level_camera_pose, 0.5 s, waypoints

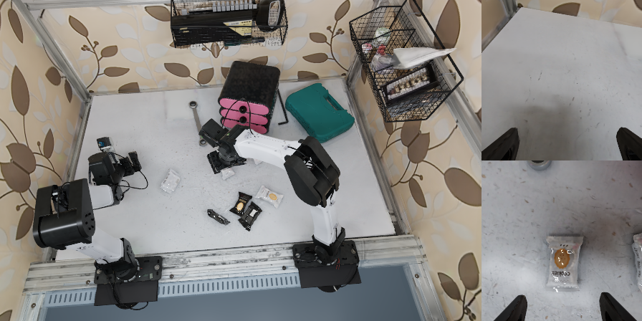R -64 887 507, -13 95 30, 90 -1 43, 63. L -436 899 534, -13 52 85, 97 -11 21, 90. Camera 969, -1 87 50, 100 1 0
R484722377487595530590499543063 L391725383487552585597489521090

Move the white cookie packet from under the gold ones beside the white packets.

R483738379487595530590499543064
